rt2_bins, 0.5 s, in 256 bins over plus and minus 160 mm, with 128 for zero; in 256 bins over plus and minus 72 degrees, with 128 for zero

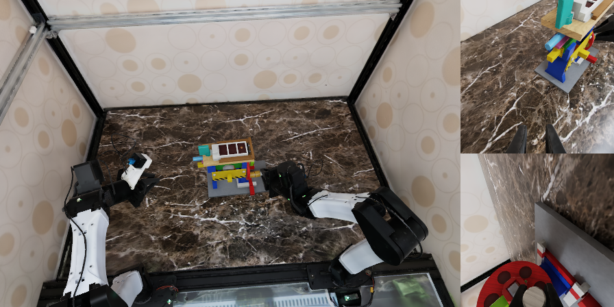R 344 -108 73, 74 37 -56, -59 -3 -81, 15. L 278 253 201, 57 -63 -53, -74 -67 0, 19. Camera -113 46 927, 54 -4 -84, -7 -100 0

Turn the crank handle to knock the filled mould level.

0 111 135 122 133 122 129 220 128 128 128 128 128 128 204
